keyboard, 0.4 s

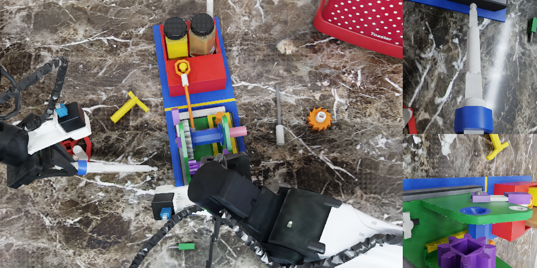R 8 713 214, -35 70 62, -13 -69 71, 21. L -221 713 216, 59 81 -7, 24 -26 -93, 12. Camera 853, -1 93 36, 100 1 0

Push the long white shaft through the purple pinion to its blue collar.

R> r1 x21 L> a16 f30 s5 i12 q2 l15 x12
